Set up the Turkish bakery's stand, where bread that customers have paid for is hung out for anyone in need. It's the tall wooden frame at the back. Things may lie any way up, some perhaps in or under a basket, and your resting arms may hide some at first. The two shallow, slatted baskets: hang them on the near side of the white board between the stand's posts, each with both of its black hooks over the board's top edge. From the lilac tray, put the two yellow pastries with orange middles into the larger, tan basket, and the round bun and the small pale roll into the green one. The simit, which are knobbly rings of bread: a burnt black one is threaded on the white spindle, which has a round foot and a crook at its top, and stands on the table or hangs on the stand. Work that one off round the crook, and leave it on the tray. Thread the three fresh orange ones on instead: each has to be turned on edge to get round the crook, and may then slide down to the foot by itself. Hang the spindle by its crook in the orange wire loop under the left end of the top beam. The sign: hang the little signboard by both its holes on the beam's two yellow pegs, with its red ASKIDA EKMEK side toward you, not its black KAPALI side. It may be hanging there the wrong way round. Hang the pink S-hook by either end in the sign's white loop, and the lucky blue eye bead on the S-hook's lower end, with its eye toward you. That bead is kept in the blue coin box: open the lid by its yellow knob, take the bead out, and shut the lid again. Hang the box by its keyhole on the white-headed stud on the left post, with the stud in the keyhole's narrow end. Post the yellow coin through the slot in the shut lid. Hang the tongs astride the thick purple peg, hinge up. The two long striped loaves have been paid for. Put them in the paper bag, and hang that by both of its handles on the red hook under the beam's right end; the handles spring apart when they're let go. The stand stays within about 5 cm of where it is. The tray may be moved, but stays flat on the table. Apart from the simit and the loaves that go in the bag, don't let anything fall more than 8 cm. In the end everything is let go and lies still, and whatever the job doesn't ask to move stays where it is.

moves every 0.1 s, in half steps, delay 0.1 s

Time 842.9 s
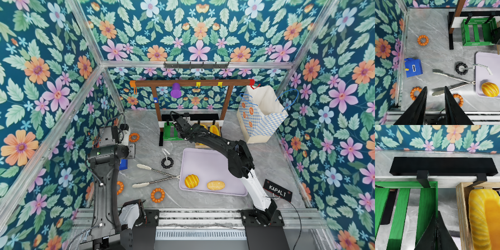C552 R502703393499572569600498503004 L434667338499583556600500502031

R502514512
R502520512
R502524512
R502526512
R501522510
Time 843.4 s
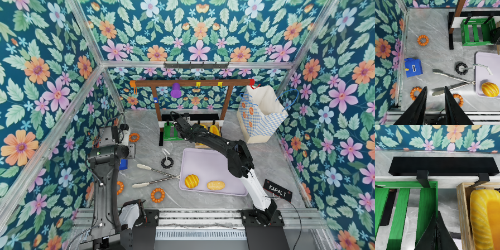C552 R502704393499572569600498503004 L434667338499583556600500502031

R500520508
R500518508
R502518508
R502518506
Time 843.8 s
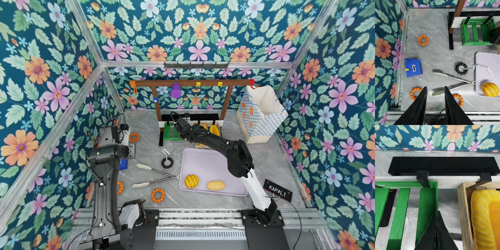C552 R502705394499572570600499503004 L434667338499583556600500502031

R502514506
R499508504
hold
hold
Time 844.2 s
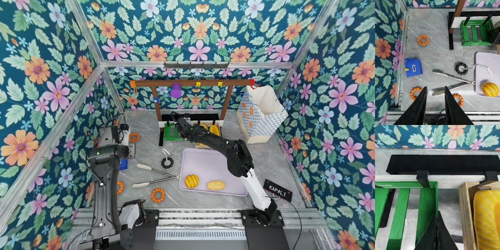C552 R502706394498573568600499504004 L434667338499583556600500502031

hold
R500502500500500500525
R500502500500500500525
R500500500500500500516
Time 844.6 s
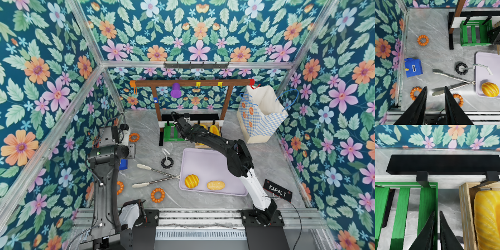C552 R502707394498573568600499504019 L434667338499583556600500502031

hold
R500496500
R502496499
R501486491 L527516493498506501540
R500478481 L553530488494516502540
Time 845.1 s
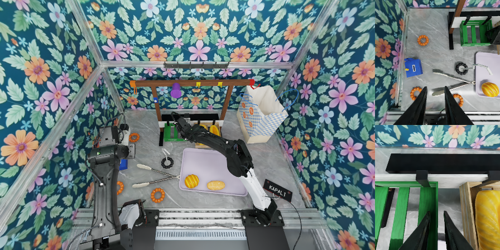C552 R502707394498573568600499504028 L434667338499583556600500502040

R500470473 L570540482490520503540
R502460472 L567542481491518505520
R503450470 L563544480491514505511
R504444465 L559544481491512505500
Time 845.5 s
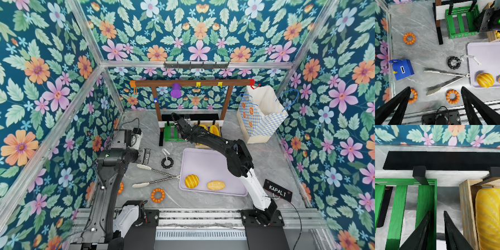C552 R502708394498574567600498504028 L447673335507586551599500486089

R503436461 L558542484492510507500
R504428459 L558542486494510506500
R504424459 L558542486494510506500
R520418452 L559546488492510507500
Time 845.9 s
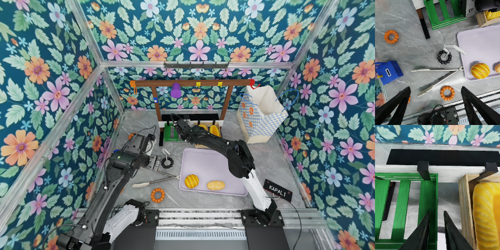C552 R502706390498575566600498505028 L459680331512588545596502472089

R535414445 L560546490492510507500
R547412441503504501500 L560544490492510507500
R560414445503504503500 L560544490494510506500
R572424450503504503500 L562544489494512506500
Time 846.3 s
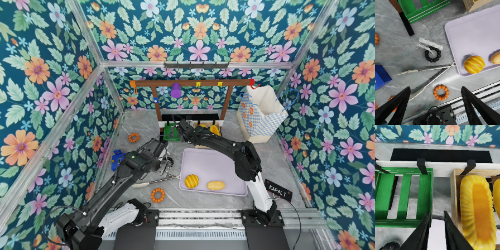C552 R506700383498575566600498505028 L471686328514591538592503461089

R584440453 L562546489493512504500
R584442459503504503500 L563546488493514504500
R581442464502504506500 L567546487493514504500
R578442467502502508500 L567544485494516506500
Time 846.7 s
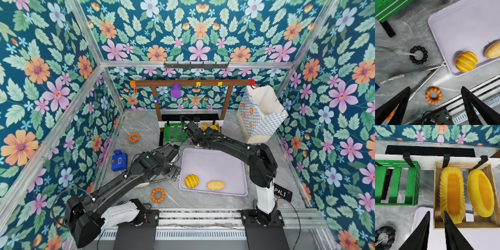C552 R518695375501577564600496504028 L482693325516593532587502450089

R577444463502500508500 L567546485494516506500
R577448459502500506500 L567546485494516506500
R573450460 L567544485493516504500
R574452462 L570544484493518504500
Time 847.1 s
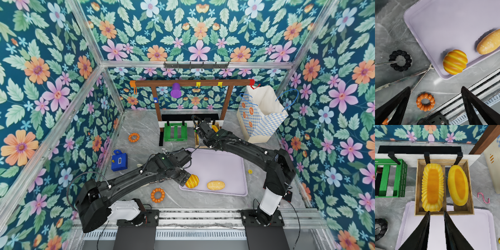C552 R531690370501577564600497502028 L494700322517595525580502440089

R577456459499498504500 L575540485492518502500
R577460459 L577534486492518500500
R580460456498498501500 L556516493495512497500
R583466451 L532504496497506497500
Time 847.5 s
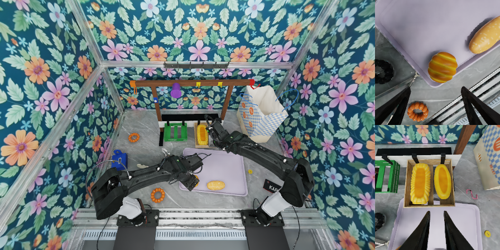C552 R543685365500577564600499501028 L504708319515597519573502431089

R582470449495498497500 L512496498
R582474447493498498500 L508494498
R582474447493496498500 L506496498
R582478447493496498500 L504496499
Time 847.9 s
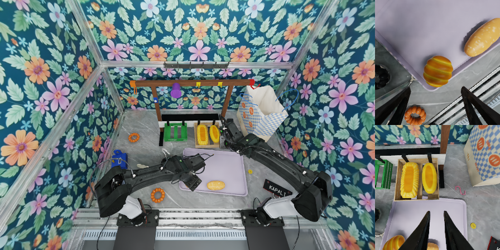C552 R556681360500577564600500500028 L506709319517597518572500431089

R581478445491496499500
R581480445491494499500 L499502496
R577482444491494497500 L496504495
R578486442491494497500 L497502497
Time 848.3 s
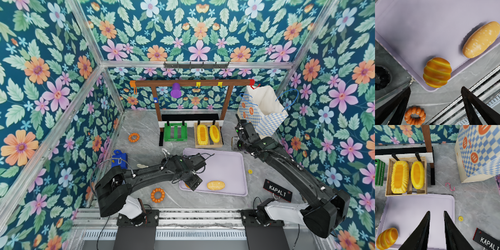C552 R569676355501578563600500498028 L507708319518597519572500430089

R576484441491492497500 L495502497
R574486441491492497500
R572486442489490497500
R567488441489490499500
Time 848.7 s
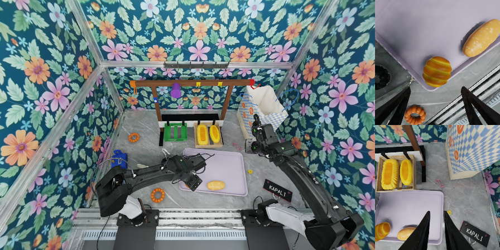C552 R583673349503579562600500496028 L507708319517597518572501430089

R560490443489490499500
R534490454492488500500
R523488459494486502500
R521484466496486501500
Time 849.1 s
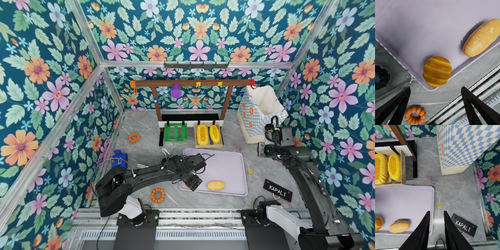C552 R594672343504581558600498495028 L507708319517597518572501430089

R523480467499490503500
R516476472501490502500
R507474475503490501500
R504476478503490501500
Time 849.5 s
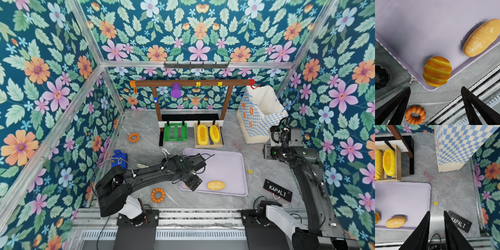C552 R600672340504583556600498496028 L507708319517597518572501430089

R504478478503492501500
R504478480503492501500
R504478480503492503500
R500478481503494503500
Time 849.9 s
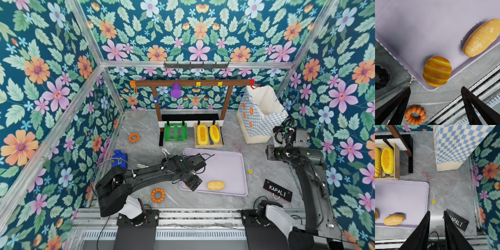C552 R603671339503583556600498497028 L507708319517597518572501430089

R495480483503494503500
R489480485503492503500
R488480487503494503500
R488480489503496503500
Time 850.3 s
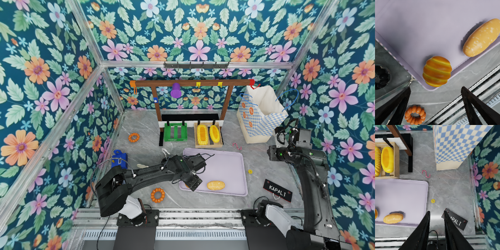C552 R604670338502583555600498498028 L507708319517597518572501430089

R488482489
R488484489
R491486490
R493492492
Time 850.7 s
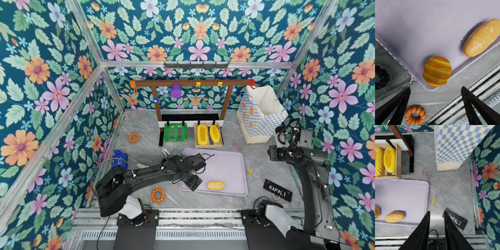C552 R603669337501583556600499499028 L507708319517597518572501430089

R497496497
hold
hold
hold
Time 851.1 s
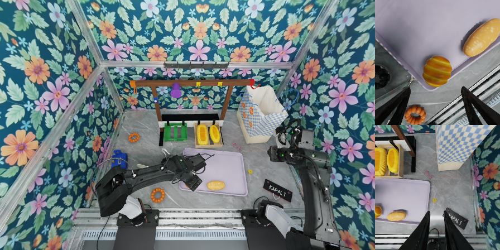C552 R603668336500582557600500500028 L507708319517597518572501430089

hold
L503514503502516499500
L504530507502530499500
L511546509502544499500
L517548514501546497500
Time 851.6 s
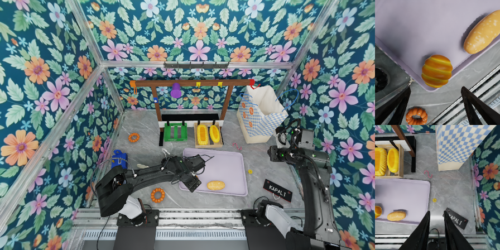C552 R603668336500583556600500500028 L506711318517597516567501426089

L521540512503540497500
L523534512503528495500
L523526512503518495500
L520526510503512497500
